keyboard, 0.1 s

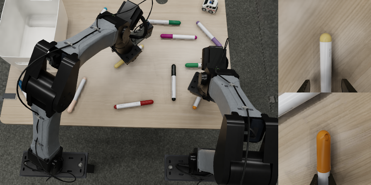R 217 841 278, 10 97 20, 89 0 -46, 14. L -37 835 412, 16 98 13, 65 0 -76, 44. Camera 855, 0 95 31, 100 0 0

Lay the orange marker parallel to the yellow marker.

R> r13 w4 i3 x5 L> d1 r10 w1 i1 l1
